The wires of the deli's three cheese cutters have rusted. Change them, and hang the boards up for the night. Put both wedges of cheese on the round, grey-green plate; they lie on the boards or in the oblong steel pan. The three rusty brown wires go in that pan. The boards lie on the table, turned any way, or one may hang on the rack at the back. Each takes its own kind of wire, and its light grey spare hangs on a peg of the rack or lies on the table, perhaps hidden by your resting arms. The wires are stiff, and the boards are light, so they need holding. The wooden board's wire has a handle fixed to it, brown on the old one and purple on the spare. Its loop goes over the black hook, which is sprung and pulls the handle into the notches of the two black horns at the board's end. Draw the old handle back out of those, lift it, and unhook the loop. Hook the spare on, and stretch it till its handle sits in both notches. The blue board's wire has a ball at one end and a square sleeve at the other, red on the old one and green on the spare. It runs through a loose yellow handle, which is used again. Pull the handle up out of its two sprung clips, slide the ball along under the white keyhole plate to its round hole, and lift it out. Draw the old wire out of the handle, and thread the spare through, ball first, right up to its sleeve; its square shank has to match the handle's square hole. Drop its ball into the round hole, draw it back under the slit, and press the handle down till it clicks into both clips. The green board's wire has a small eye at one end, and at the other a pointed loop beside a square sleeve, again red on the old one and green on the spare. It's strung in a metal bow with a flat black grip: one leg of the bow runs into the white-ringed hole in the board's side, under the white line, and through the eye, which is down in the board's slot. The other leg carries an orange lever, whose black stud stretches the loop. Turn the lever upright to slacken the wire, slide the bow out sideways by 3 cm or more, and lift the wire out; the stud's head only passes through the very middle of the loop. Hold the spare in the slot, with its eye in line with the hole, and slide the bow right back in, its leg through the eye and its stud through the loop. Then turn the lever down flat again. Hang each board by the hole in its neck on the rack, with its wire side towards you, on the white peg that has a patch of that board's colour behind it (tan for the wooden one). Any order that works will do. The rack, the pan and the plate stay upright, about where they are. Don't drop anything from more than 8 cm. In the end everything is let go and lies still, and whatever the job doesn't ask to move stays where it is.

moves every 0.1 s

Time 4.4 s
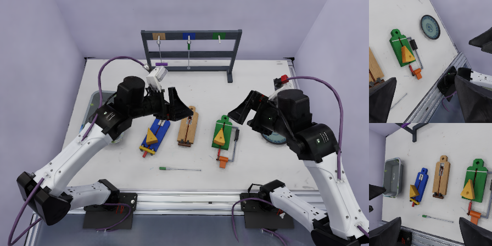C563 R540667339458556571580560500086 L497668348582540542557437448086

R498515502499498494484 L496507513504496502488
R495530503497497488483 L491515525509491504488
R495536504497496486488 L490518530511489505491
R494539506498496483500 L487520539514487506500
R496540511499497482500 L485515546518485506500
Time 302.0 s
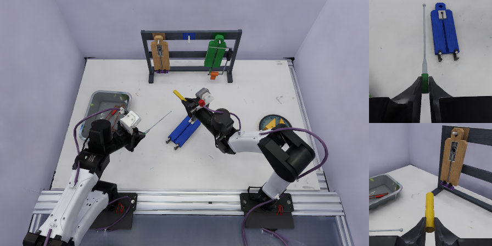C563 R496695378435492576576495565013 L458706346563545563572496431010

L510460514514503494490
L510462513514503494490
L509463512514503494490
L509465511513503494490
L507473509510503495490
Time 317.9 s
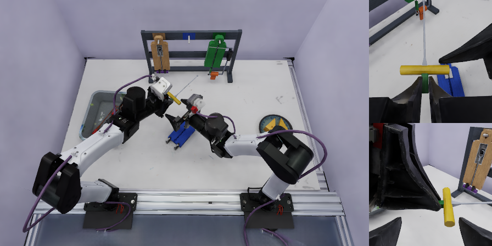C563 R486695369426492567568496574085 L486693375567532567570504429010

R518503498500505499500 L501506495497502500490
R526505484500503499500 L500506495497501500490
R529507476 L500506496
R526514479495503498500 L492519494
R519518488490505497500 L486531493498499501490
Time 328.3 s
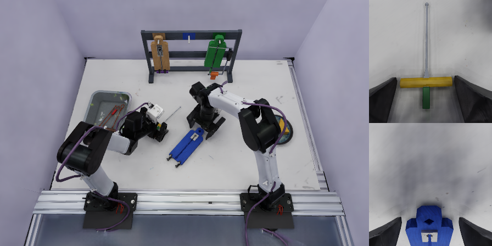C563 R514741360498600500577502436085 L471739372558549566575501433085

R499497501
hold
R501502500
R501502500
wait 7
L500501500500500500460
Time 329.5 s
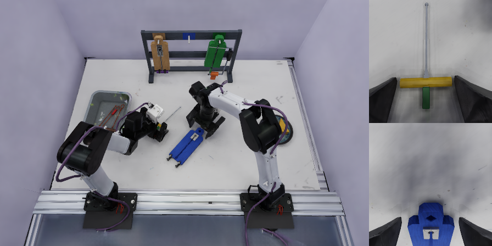C563 R514741360498600501577503436085 L471739372558549566575501433079

L500501500500500500460
L499501499500500500460
L499501500500500501460
L499501500500500501460
L499501500500500501460
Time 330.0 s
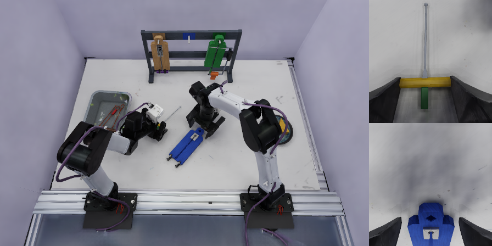C563 R514741360498600501577503436085 L471739372558549565575501433071

L499486498
L500471496
L500463495
L502457487
L502461479501499501490
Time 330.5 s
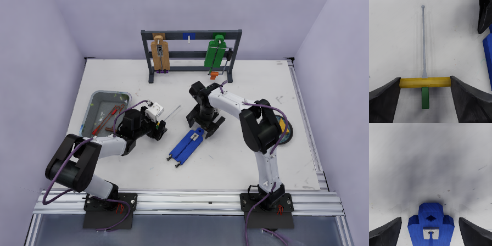C563 R514741360498600501577503436085 L472730369559549564574501432071

L502469467
L499482474498498502490
L496492470496497503490
L495500465495496504490
L496499456495496504490
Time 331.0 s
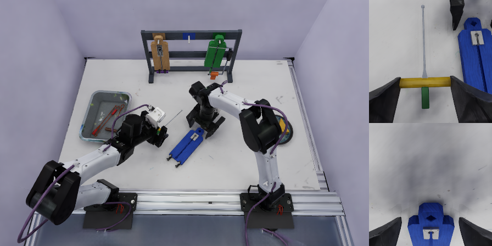C563 R514741360498600501577503436085 L473723358559550563573501431071

L497494467498496502490
L495494470498495502490
L494499469497494503490
L494502460496494504490
L495501469497495503490
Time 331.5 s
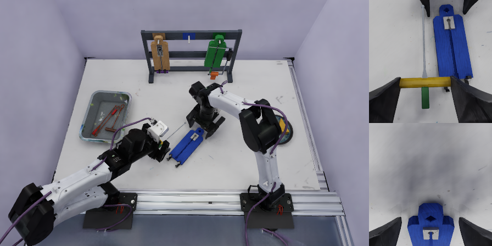C563 R514741360498600501577502436085 L476719340561552560570501429071

L492503471497493503490
L491507470497492504490
L493508462497493504490
L493505472499493503490
R494501492 L493509478499490503490
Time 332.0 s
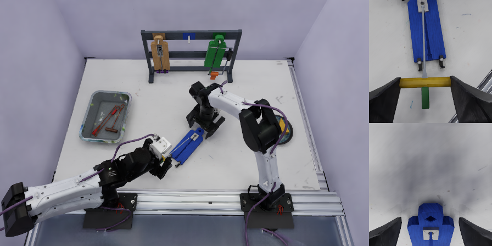C563 R514741360498600501577502436085 L478720325561556557568500427071

R488501485 L496516479498489504490
R487502483 L498516479499490504490
R483500480 L504512498500491502490
R482498483 L506506520502489500490
R484497485502502501500 L509501532503489498490
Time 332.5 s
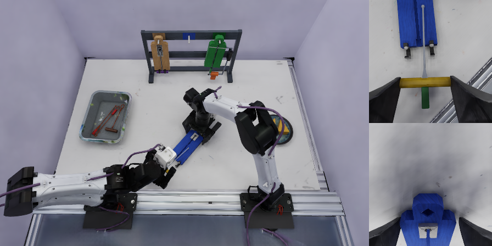C563 R509743354499600499578500437085 L479727319553563557571503430071

R488495490502502501500 L511494526504493496490
R490495489 L515489522504497494490
R492496489 L518486519505499494490
R493496489 L518487520505499495490
R493496489 L517486518505500495490
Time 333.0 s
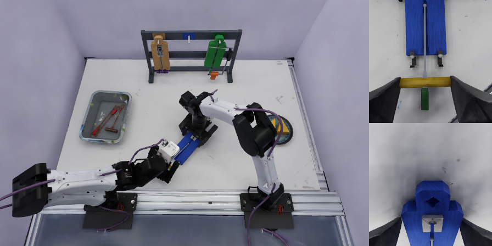C563 R506744351498600500577501436085 L481730324550564559575503433071

R494496489 L517482518505500494490
R495496489 L518480519505500493490
R495496489 L518481519505500494490
R495497489 L517483518505500495490
R496497490 L514483515505500495490
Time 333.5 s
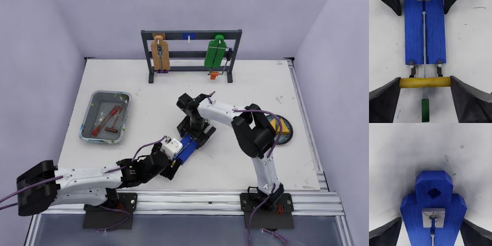C563 R504744349498600500577502436085 L483730326550563559575502433071

R498497492 L512483513505500495490
R499497494 L510483512505500495490
R500497494 L509483512505499495490
R500497494 L508484512504499495490
R500497495 L508484511504499496490
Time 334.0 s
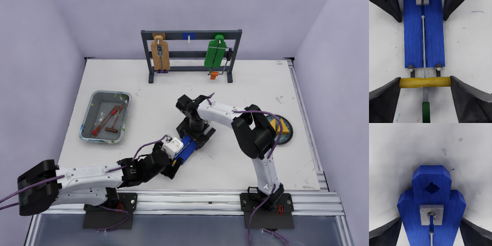C563 R503744348498600500577502436085 L485730327551562559574502433071

R500497498 L507485510504499496490
R501497500 L506490506503500497490
R501497501 L502496503
R501497501
R501497501 L498501500
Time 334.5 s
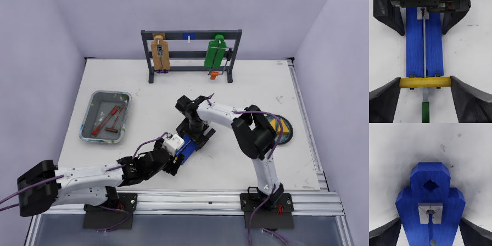C563 R503744347498600500577502436085 L487725329554558561574501433071

R501497501 L498502500
R501497500 L498502500
R501497500 L498502499
R501497501 L498502499
R500497501 L498502499
R499498501 L499502499
R499498501 L499502499
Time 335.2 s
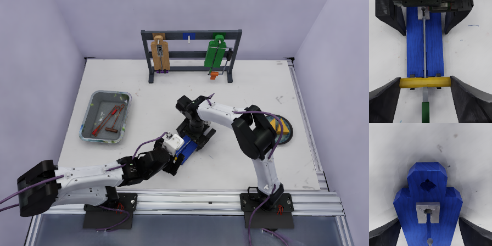C563 R503743347499600500577501436085 L487725330554558561575501433071

R498498501 L499502499
R498499501 L499502499
R499499501 L499502499
L499501499
L499501499
R499500501501500500460 L499502499
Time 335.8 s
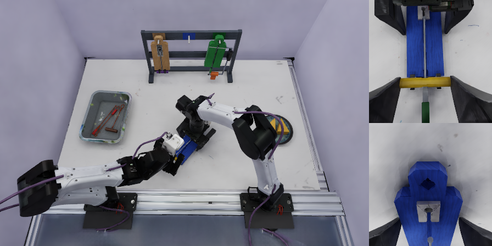C563 R503743347499600501577501436080 L487725330554558561575501433071

R499500501501500500460 L499501499
R499500501501500500460 L499501499
R499500501501500500460 L499501499
R499500501501500500460 L499501499
R499500501501500500460 L499501499
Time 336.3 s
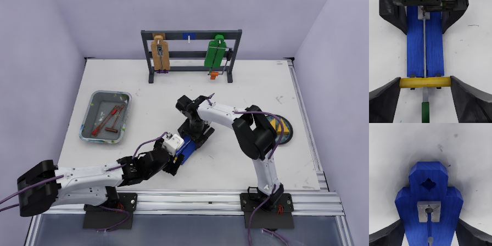C563 R503743347499600501577501436072 L487726330554558561575501433071

R499501501 L501503502501500500490
R499502501 L503503505502500499490
R499503501 L504504507
R499503501 L506504509503500497490
R499503501 L508501511504500496490
R499503501 L509500511504500495490
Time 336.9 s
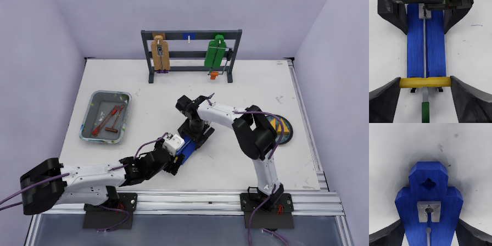C563 R503743347499600501577501436072 L487728331553557562575502434071

R499503501 L509498509504500496490
R499503501 L507496508503501496490
R500503500 L505496506502501497490
R500503500 L503497505
R500503500 L503498503
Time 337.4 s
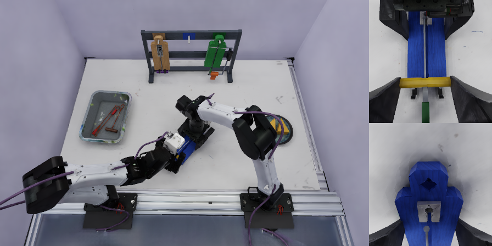C563 R503743347499600501577501436072 L489728333554555564576501434071

R500503500 L504499502
R500502500 L503499501
R500502500 L502500501
R500502500
R500502500
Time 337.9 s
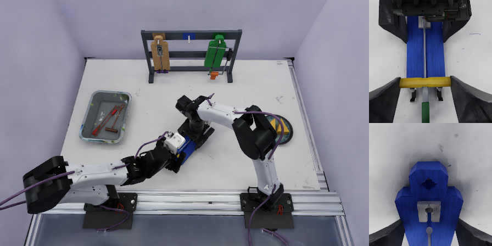C563 R503743347499600501577501436072 L489727333556554563575500434071

R500502500
R500502500
R500502500
R500502500
R500502500 L501505501499499502490
L503510503497499503490
L504514504497499503490
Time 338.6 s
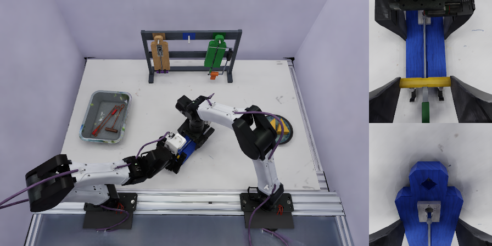C563 R503743347499600501577501436072 L489731333554557562575502433071

L506512506497499502490
L510502508
L512498509
L512496509
L513493510
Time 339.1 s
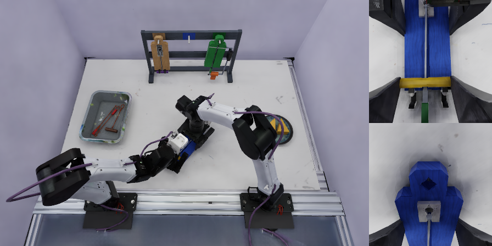C563 R503743347499600501577501436072 L490736335551560561575503434071

L513489509501500497490
L511489507501500497490
L506488502501500497490
L503489498
L500488495500500498490
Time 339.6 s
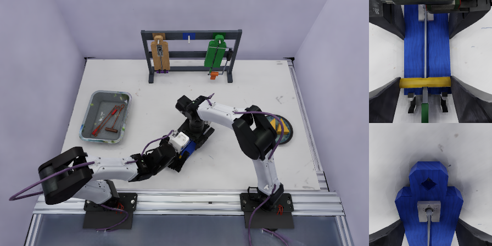C563 R503743347499600501577501436072 L491735335552560561575502434071

L498489492
L494491489499500500490
L492496487
L490499486497500503490
L489501487497499503490
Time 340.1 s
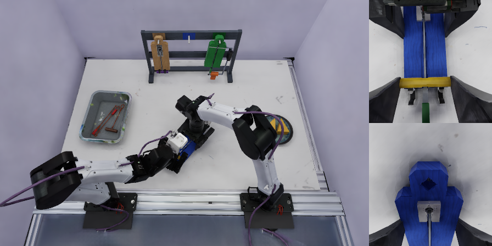C563 R503743347499600501577501436072 L490732333553559560574501433071

L489500489497498502490
L490500489497498502490
L490500489497498502490
L490500489498498502490
L492501492498497502490
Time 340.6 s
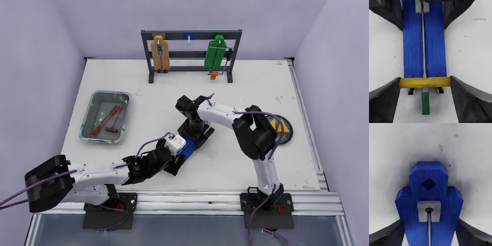C563 R503743347499600501577501436072 L487732330553561559574501432071

L493501494499497502490
L494501496499497501490
L495500497
L496500497
L497499497
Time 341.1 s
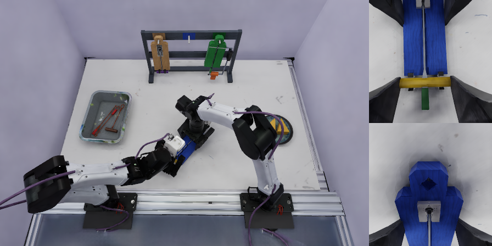C563 R503743347499600501577501436072 L486732330552562559574501433071

L497499498
L498499499
L498500500
L498501499
L499502499
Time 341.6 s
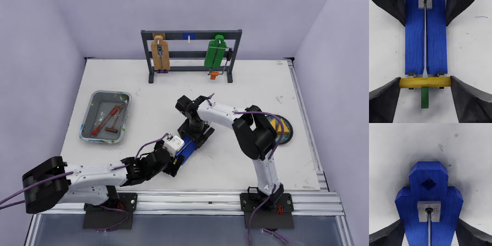C563 R503743347499600501577501436072 L486732329551562560576501435071

L499502499
L499502499
hold
L500507498503501499490
L500512498506500496490
L500512498506500496490
R502502501 L502511500506500496490
R503502502 L504507502506500495490
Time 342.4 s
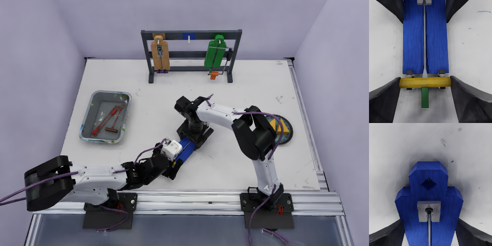C563 R502743346499600502577502437072 L485735328553557563576501435071

R504502502 L504507502507500495490
R503502501 L503508502507501495490
R503502501 L502509502507501495490
R503502501 L501509502507501495490
R503502501 L502505502506500496490
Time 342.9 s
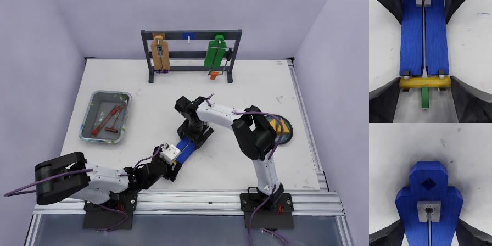C563 R503743346499600502577502436072 L486738328557548567576502435071

R502502501 L501505502503500498490
R502502500 L501505501
L501506500
R502502501 L500506500
R502502501 L500506500
